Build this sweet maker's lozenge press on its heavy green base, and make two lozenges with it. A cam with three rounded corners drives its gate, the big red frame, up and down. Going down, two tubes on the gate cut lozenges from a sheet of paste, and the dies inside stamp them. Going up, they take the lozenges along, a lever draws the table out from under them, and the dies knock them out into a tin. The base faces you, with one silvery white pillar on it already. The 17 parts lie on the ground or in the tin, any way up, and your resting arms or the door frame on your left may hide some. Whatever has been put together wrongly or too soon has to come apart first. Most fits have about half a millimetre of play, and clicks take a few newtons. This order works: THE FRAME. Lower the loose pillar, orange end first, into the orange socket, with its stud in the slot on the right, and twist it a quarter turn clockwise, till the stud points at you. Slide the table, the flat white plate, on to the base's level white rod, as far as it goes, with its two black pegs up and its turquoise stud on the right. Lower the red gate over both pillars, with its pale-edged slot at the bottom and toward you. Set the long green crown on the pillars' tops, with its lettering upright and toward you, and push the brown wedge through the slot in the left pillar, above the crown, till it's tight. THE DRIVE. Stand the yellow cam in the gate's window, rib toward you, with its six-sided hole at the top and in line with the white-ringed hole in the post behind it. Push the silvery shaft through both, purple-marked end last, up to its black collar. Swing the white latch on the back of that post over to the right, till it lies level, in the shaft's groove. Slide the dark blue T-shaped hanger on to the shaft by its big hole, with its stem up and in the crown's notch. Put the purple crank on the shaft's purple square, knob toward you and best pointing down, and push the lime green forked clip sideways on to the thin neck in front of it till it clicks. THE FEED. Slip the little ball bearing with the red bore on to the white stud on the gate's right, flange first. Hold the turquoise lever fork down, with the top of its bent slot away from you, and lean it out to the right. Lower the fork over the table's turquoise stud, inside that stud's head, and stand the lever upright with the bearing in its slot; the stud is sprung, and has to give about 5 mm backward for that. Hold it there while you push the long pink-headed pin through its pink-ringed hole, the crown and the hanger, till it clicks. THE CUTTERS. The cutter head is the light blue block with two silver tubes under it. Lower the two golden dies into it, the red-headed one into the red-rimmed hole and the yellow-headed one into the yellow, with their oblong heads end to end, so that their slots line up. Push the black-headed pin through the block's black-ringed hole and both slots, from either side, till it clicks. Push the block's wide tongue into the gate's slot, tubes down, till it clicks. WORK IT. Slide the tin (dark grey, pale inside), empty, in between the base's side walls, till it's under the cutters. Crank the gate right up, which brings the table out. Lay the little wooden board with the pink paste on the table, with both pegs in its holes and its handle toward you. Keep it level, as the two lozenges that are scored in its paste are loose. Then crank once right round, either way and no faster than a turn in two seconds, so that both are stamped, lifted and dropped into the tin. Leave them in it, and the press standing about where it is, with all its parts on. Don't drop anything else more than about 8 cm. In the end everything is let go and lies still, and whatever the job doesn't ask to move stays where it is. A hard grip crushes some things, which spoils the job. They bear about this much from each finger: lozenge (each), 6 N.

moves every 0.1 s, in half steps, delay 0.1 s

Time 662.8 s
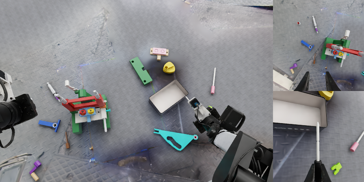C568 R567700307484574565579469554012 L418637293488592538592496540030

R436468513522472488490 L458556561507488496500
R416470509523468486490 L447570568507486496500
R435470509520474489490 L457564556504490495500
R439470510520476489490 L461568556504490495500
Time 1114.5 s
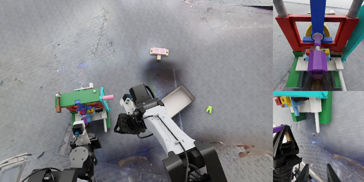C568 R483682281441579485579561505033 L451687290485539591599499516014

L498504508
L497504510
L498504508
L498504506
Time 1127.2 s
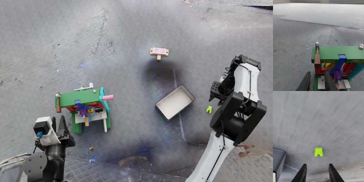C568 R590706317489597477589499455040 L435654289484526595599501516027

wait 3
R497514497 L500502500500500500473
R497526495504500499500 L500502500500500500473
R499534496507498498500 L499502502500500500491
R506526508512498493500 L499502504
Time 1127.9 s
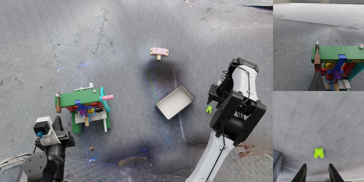C568 R588710313487595473589500455040 L435654289484526595599501516000

R516504525520500489500 L498502506
R520490531520500489500 L498504508
R522482533520500489500 L497508510
R522484531517500490500 L497510510
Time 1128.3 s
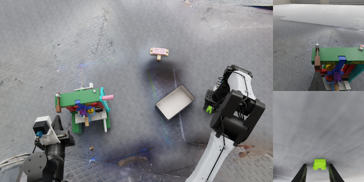C568 R587716310486595472590500456040 L435653290484525596599501516000

R521490529517500490500 L497510510
R521494529517500490500 L497508510
R520500526517500490500 L499510512
R520500526515500492500 L500510508
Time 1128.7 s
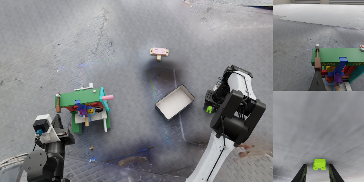C568 R587716310487596473590500456040 L434654291485525596599501516000

R520500526515500492500 L498508506
R520500526515500492500 L498506501
R520500526515500492500 L498506501
R520500526513500491500 L498508501
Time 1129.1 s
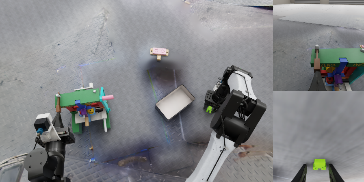C568 R587716310487596474590500456040 L435654292485525596599501515000

R520500526512500493500 L498508501
R518498524512500493500 L498508501
R518498524512500493500 L498506499
R518498524512500493500
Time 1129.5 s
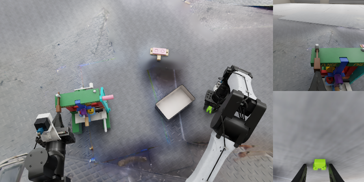C568 R587716310488596474590500456040 L434655292485526595599501516000

R516498523510502495500
R513498518508502494500
R508498515505502495500
R507498512505502497500
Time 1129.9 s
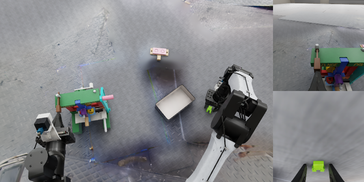C568 R588716312489597477590500456040 L434654292485525595599501516000

R505498510
R504498507
R502498507
R503500505
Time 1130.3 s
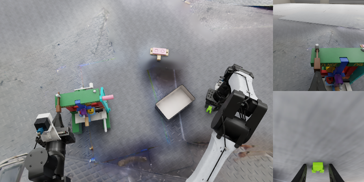C568 R589716313490597479590500456040 L434655292485525595599501516000

hold
hold
R495500495
R493500490
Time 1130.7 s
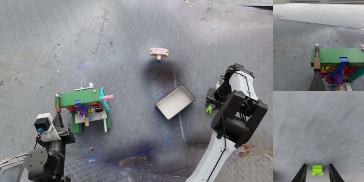C568 R590716315491598482590500456040 L434655292485525595599501516000

R491500489495500503500
R491500489495500503500
R493498490500500500488
R493496490505502497488
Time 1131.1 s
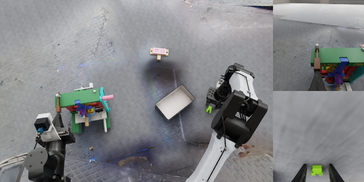C568 R590716315492598482590500456038 L434655292485525595599501516000

R493498490508502494493
R495498490510500493500
R495498490507500496500
R495498490
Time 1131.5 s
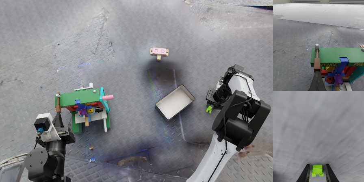C568 R590717315494599488589499455029 L434655292485525595599501516000

R495498490
R495498490
R495498490
R495498490
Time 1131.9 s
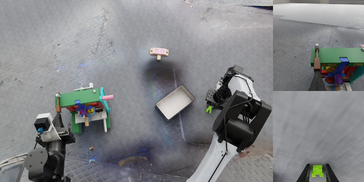C568 R590717315495599489589499455029 L434655292485525595599501516000

R495498490
R494498492
R494498492
R494498492
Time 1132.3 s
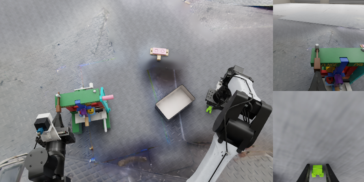C568 R590717315496599490589499455029 L434655292485525595599501516000

R494498492
R494498492
R496498493
hold
hold
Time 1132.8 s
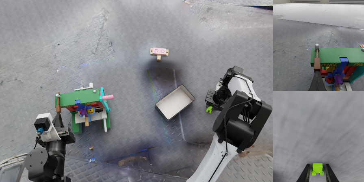C568 R589717313495599488589499455029 L434655292485525595599501516000

R501498502
R503498505
R503498505
R503498505
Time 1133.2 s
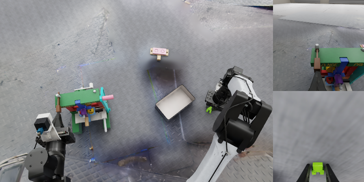C568 R589717313494599487589499455029 L434655292485525595599501516000

R504498507
R504498507
R505498510
R505498512
R507498512
R508496515
R507498512
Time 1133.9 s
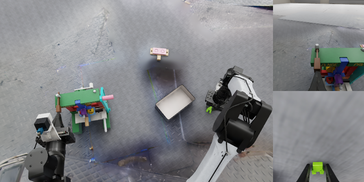C568 R589716313494599488589499455029 L434655292485525595599501516000

R505502510
R503504505
R501506504
R501506504
R503506505
R501506504
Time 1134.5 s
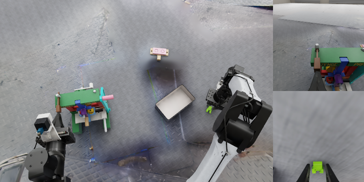C568 R590715315495599489589499455029 L434655292485526595599501516000

R499510502
R497510497
R497508497
hold
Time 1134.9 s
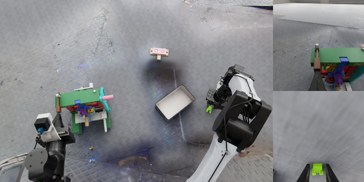C568 R590716315495599489589499455029 L434655292485526595599501516000

hold
hold
R501500498500500500493
R499500498500500500493
hold
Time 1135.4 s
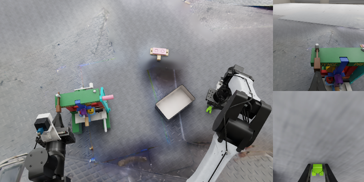C568 R590716315495599488589499455024 L434655292485526595599501516000

hold
hold
hold
R499500498500500500478
R499500498500500500478
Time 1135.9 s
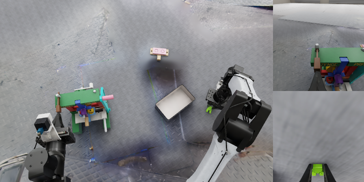C568 R590716315495599488589499455019 L434655292485526595599501516000

R499500498500500500486
R499500498500500500486
R499500498500500500486
hold
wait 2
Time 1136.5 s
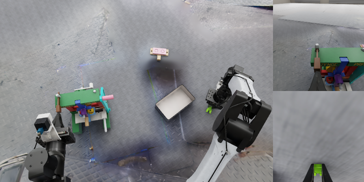C568 R590716315495599488589499455015 L434655292485526595599501516000

hold
L499500504
L498500506
L499498510
L499492512
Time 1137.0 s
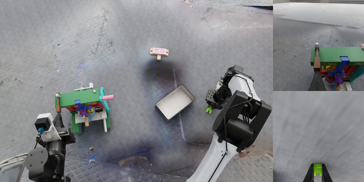C568 R590716314495599488589499455015 L434656292485527595599501516000

L496486513
L498480516506500502500
L497476518508500502500
L497476518508500502500
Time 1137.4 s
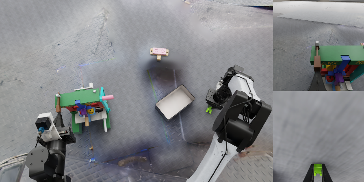C568 R590716314495599488589499455015 L434657292485528595599500516000

L498472516508502502500
L498470514508502502500
L498470514508500502500
L499474512508500502500
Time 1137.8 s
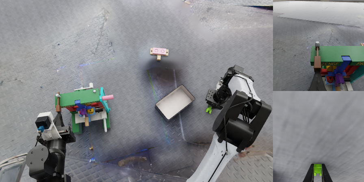C568 R590716314495599488589499455015 L434657293485528595599500516000

L497474512508500502500
L499478510506502502500
L499478510506500502500
L497478510506500502500
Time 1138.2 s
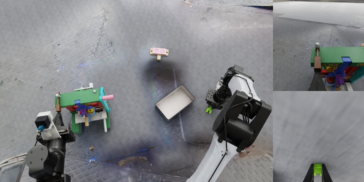C568 R590716314495599488589499455015 L434656293485528595599501516000

L498480508506500502500
L500480508508500502500
L498480508508500502500
L498480508508500502500
L500480508508500502500
L498480508508500502500
L500480508508500502500
L499478510508502502500
L501476513508502500500
L501476513508502502500
L498474514508500502500
L498474514508500502500
L498474514508500502500
L499476512508500502500
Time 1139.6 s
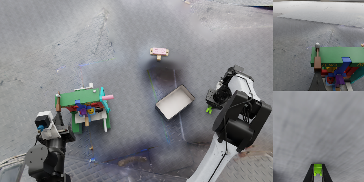C568 R590716314495599488589499455015 L434656293485528595599500516000

L501476513508502502500
L501476513508502502500
L501476513508502502500
L499476512508500502500
L499476512508500502500
L499476512508500502500
L499476512508500502500
L501476513508502502500
L501476513508502502500
L501476513508502502500
R500484500 L502478501508500502500
R500470500 L503482488506500502500
R500456500 L505484474
R503442505 L508490465504502501500
R483430508513500498490 L510502449495500496500
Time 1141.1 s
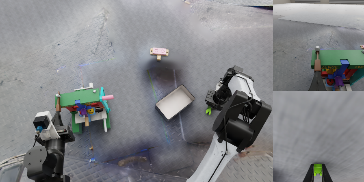C568 R589716312493599485589500455015 L434652293484524596599501516000

R466424511524498496490 L516514438486500492500
R449424510530498498490 L513524448473496480500
R444430528538498498490 L511538462460492472500
R441438539542500499490 L507556475448490462500
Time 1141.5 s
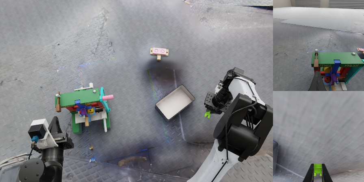C568 R583707307493599488590501456015 L436646287485523596599499516000

R439444539544500500490 L506556479444488461500
R441444539544502500490 L507554475444486461500
R443440540544502500490 L510554472444486461500
R436442542548502501490 L510556472448486464500
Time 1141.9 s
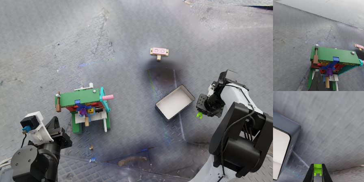C568 R572702305492600500590507457015 L436646287486542589597486522000

R428444540549500504490 L509558469451488467500
R423446538551500504490 L509556467454488470500
R446454545543502504490 L509548469465492477500
R445452547545502502490 L510540474467492478500
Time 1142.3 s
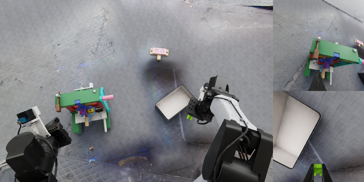C568 R559697302490599513590515460015 L437648286488559580592477531000

R439452545547502503490 L509536476467492478500
R422448534548500505490 L509532477467492478500
R440448541542500506490 L509530477472494482500
R443446548545502504490 L510532474471494479500
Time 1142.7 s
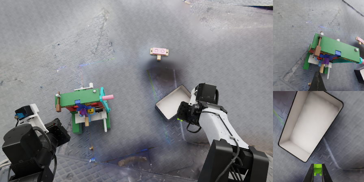C568 R549694301489596526591521463015 L437649285490568573589473537000

R437446545546502505490 L512532474469494477500
R420446533548502505490 L513528477465494476500
R440446537542502506490 L511528476471494479500
R444444544546504507490 L510530474469494479500
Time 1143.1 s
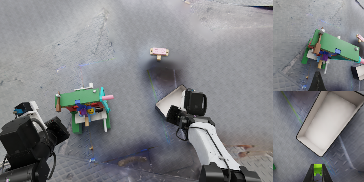C568 R537691299486592538591527468015 L438649285494575566586470542000

R438446543548506505490 L511530470467492476500
R422446532550504506490 L508528471466492474500
R441446539544504506490 L508526471471492479500
R447440547546508507490 L509528467469492477500
